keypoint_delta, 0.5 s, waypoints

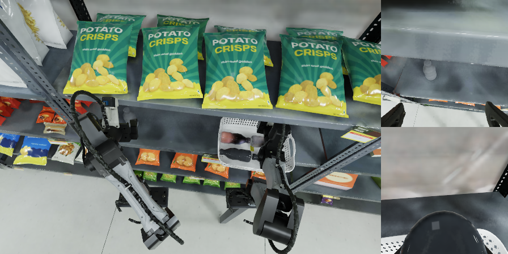R 352 747 492, 23 26 94, 97 -2 -23, 56. L -236 606 376, 3 55 84, 100 -2 -2, 93. Camera 928, 0 86 50, 100 0 0

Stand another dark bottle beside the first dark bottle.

R349497543424491479392484535 L500500500500500500500500500
